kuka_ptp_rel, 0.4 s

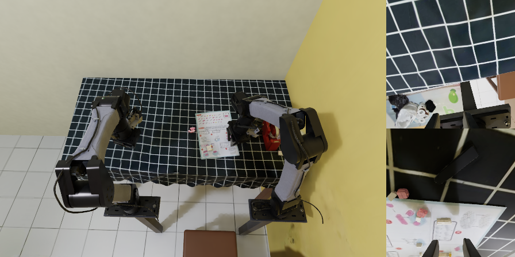R joints 22 106 70 -54 -13 95, 280 -120 36, -11 22 -97, -95 -30 4, 26. L joints 3 74 63 -78 1 18, 201 292 137, -1 0 -100, -25 -97 0, 25. Camera -174 30 879, 52 2 -85, 3 -100 -1

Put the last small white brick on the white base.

R: PTP_REL {A1 -0.30, A2 1.25, A3 -1.05, A4 2.05, A5 -0.04, A6 -1.52}
R: GRIP(27.0)
L: GRIP(26.2)
